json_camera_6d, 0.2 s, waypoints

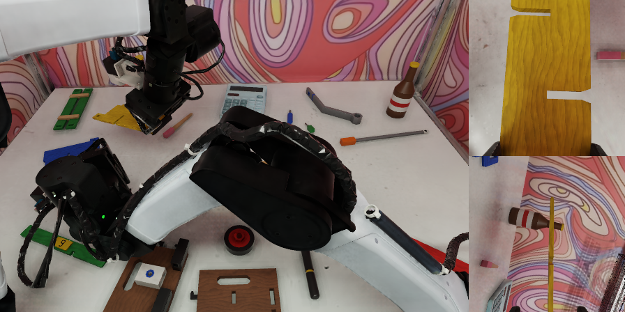R -243 -10 582, -22 -61 77, -24 -73 -64, 35. L -154 -70 602, -29 47 83, 52 -65 55, 58. Camera 495, -3 -74 -68
{"right": {"position": [-0.243, -0.010, 0.582], "rotation": [-0.947, 0.321, -0.013, -0.237, -0.728, -0.643], "gripper": 0.035}, "left": {"position": [-0.154, -0.070, 0.602], "rotation": [-0.804, -0.592, 0.051, 0.517, -0.654, 0.553], "gripper": 0.058}}

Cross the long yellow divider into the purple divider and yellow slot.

{"right": {"position": [-0.247, -0.017, 0.591], "rotation": [-0.946, 0.323, -0.012, -0.240, -0.728, -0.642], "gripper": 0.035}, "left": {"position": [-0.153, -0.069, 0.603], "rotation": [-0.800, -0.597, 0.056, 0.522, -0.648, 0.555], "gripper": 0.017}}
